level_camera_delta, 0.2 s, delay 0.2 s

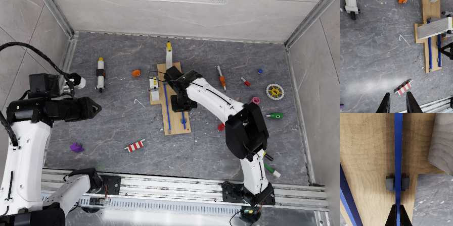R 68 797 311, 1 100 2, 99 -1 11, 5. L -253 632 243, 37 85 36, 91 -41 2, 22. Camera 829, 1 94 34, 100 -1 0

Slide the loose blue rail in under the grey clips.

R498501514503500503495 L500500500500500500499
